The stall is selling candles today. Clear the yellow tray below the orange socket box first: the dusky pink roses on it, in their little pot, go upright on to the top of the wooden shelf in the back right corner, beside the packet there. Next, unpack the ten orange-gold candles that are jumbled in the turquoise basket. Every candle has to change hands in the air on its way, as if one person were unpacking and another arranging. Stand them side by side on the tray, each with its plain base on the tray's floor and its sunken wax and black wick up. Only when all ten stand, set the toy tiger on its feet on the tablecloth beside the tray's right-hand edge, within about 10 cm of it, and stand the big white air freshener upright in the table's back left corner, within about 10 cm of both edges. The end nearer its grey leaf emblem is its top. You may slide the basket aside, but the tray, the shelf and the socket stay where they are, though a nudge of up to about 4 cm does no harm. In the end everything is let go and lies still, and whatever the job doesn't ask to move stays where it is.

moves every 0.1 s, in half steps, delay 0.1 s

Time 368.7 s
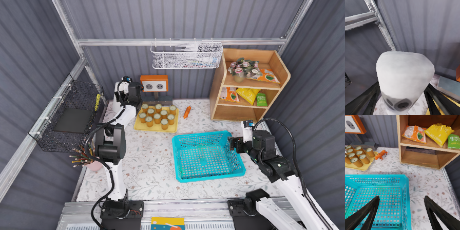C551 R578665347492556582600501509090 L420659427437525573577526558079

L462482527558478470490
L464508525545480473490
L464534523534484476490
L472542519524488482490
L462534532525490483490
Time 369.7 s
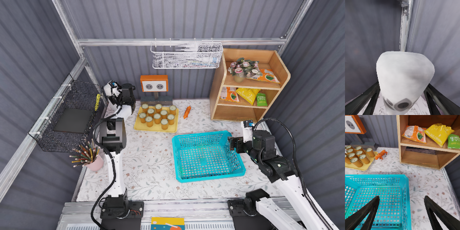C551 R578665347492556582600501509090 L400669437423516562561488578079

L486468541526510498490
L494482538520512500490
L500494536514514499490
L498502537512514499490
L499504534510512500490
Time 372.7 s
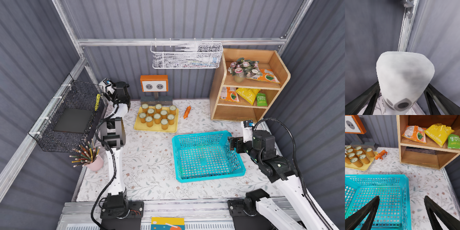C551 R578665347492556582600501509090 L391669446424510564561479576079

L506492511506506501490
L505494506506504501490
L502496503
L501496502
L501498502
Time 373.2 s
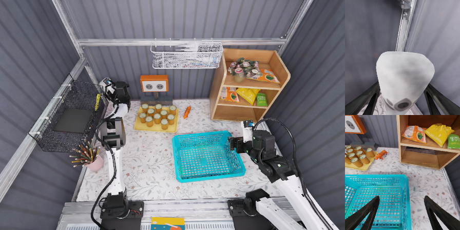C551 R578665347492556582600501509090 L392668447426508566563477574079

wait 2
L501514502497502500490
L501530502493502501490
L501548502489502499490
L502566499484502499490
L500578497482500499490
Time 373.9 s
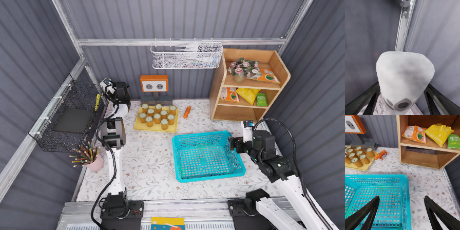C551 R578665347492556582600501509090 L392670448426509567564478574079

L502586496479500499490
L501586494479500499490
L502582493480500498490
L501572492484500499490
L501564492487500500490
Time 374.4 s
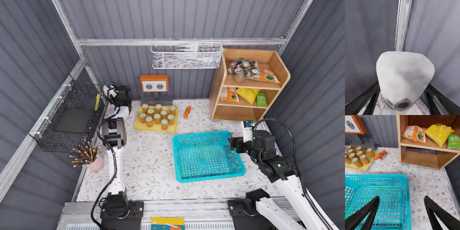C551 R578665347492556582600501509090 L392680448426513566564482575079

L501550492490500500490
L501536494493500501490
L501524494494500499514
L501520494494500499512
L501520494494500499511
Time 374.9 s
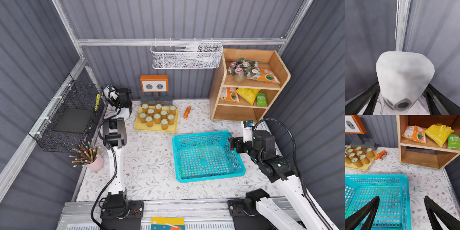C551 R578665347492556582600501509090 L392684448427514566564483575084

L501532492487500500500
L500542490483500498500
L501546489480500498500
L501548489479500499500
L500550487478500497500
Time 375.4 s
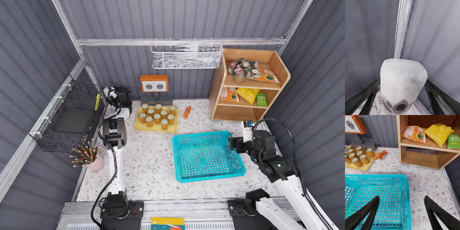C551 R578665347492556582600501509090 L392680449427510567565479573089

L510550480478500497500
L518550474476500498500
L534548459476500498500
L546536449478498497500
L565508440482502499500
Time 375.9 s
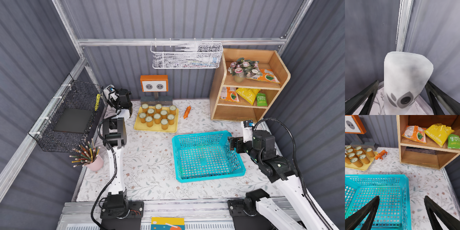C551 R578665347492556582600501509090 L393684446427512567564481574089

L579486439484506499500
L567488446486504498500
L570478440482512499500
L578478431477518500500
L590478417470528501500
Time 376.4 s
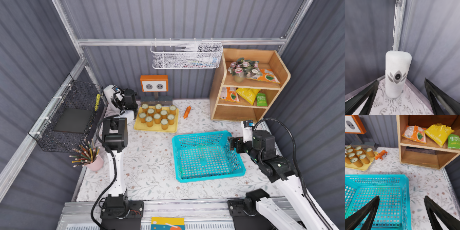C551 R578665347492556582600501509090 L406676438431512571569482570089

L604468419470536503500
L597482420468538505500
L583508421464538505500
L570538423459536506500
L560566418456536509500
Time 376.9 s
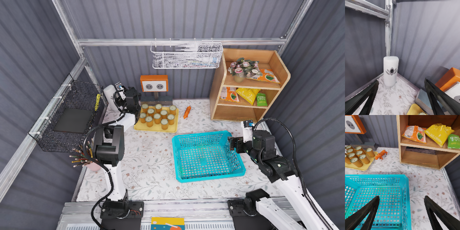C551 R578665347492556582600501509090 L423658425446510583581482555089

L558578412457538510500
L549582419459536509500
L541584420463536508500
L536588416466536509500
L530592421468532507500
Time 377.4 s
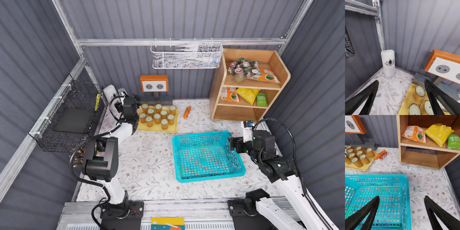C551 R578665347492556582600501509090 L430660411463517591591490539089

L530588421472532506500
L528582422476532506500
L523586419476530506500
L516572439479522506500
L516568449479518506500
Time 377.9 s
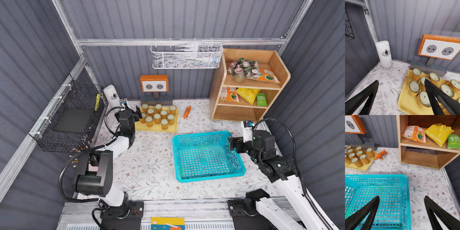C551 R578665347492556582600501509090 L435667398479521595597495523089

L516568452479516506500
L512576447478516504500
L511574449477514503500
L508570455477512503500
L508566461478508502500
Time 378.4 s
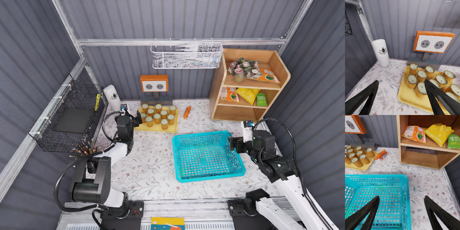C551 R578665347492556582600501509090 L437669393486520597599497514089

L506568462478508502500
L505572461477508503500
L505574461477508503500
L507572459478508504500
L505570464477506503500
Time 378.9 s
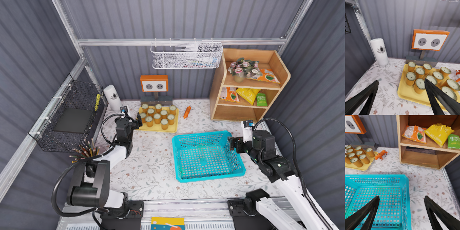C551 R578665347492556582600501509090 L438670390490520597599497510089

L503566468477504503500
L502564473478502502500
L500566474478502502500
L500566474477502503500
L500568474476502501500
